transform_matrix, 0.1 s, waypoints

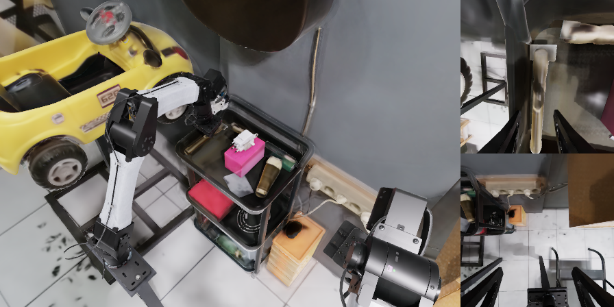R 278 -221 300, 47 -2 -88, -3 -100 1, 95. L 454 384 59, 18 15 -97, 7 -99 -14, 47. Camera -34 -174 862, 46 42 -78, 67 -74 0
right matrix: 0.881 -0.027 0.472 0.278 -0.021 -1.000 -0.019 -0.221 0.473 0.006 -0.881 0.300; gripper: 0.095
left matrix: 0.981 0.073 0.181 0.454 0.046 -0.988 0.147 0.384 0.189 -0.135 -0.973 0.059; gripper: 0.047

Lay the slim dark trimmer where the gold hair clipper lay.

right matrix: 0.881 -0.028 0.473 0.278 -0.021 -1.000 -0.018 -0.221 0.473 0.006 -0.881 0.300
left matrix: 0.975 0.052 0.218 0.462 0.021 -0.990 0.138 0.384 0.223 -0.130 -0.966 0.066; gripper: 0.046
